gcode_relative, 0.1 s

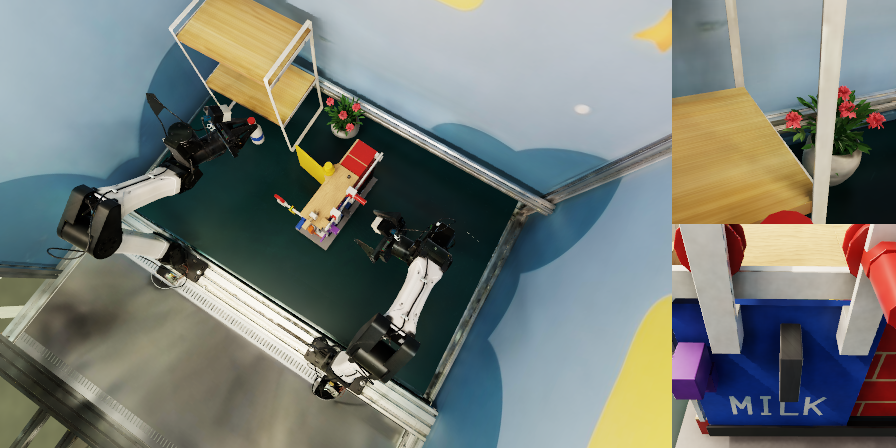R 375 -171 174, 6 94 -34, 100 -6 1, 91. L 441 263 217, 91 -40 -7, -40 -92 5, 20. Camera 183 -180 1007, 18 11 -98, 53 -84 1

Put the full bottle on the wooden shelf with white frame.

T1 G91 G1 X0.0 Y0.0 Z0.0 A0.0 B0.0 C0.0 S91.8
T2 G91 G1 X1.4 Y5.7 Z4.8 A0.3 B-0.3 C1.9 S0.0
